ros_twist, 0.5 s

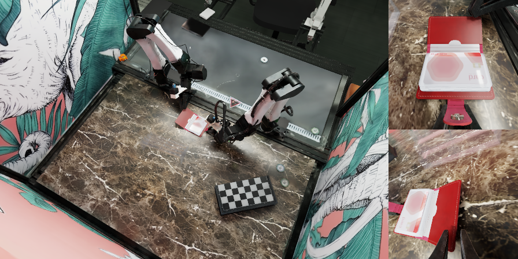R 102 -111 41, 76 29 -58, 8 -93 -36, 16. L 148 62 13, -3 -81 -58, -100 3 1, 21. Camera 687 270 1150, -40 -22 -89, -47 88 -1

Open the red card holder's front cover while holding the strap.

right_twist: {linear: {x: 0.007, y: 0.042, z: 0.029}, angular: {x: 0.31, y: 0.49, z: 0.28}}
right_gripper: {position: 0.016}
left_twist: {linear: {x: 0.001, y: 0.000, z: 0.000}, angular: {x: 0.00, y: 0.00, z: 0.00}}
left_gripper: {position: 0.015}
